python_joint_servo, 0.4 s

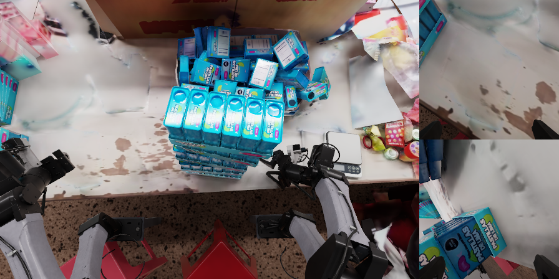R joints -21 67 29 -43 -50 23, 208 -245 73, 36 69 -63, -49 -44 -76, 91. L joints 32 49 54 -56 1 0, 202 440 206, 53 33 -78, 53 -85 1, 91. Camera 61 -43 844, 31 0 -95, -2 -100 -1
right.servo_j([-0.369, 1.174, 0.499, -0.751, -0.874, 0.409])
right.gripper.move(0.091)
left.servo_j([0.555, 0.853, 0.941, -0.970, 0.012, -0.004])
left.gripper.move(0.091)

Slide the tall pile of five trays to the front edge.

right.servo_j([-0.366, 1.167, 0.540, -0.835, -0.882, 1.498])
right.gripper.move(0.092)
left.gripper.move(0.092)
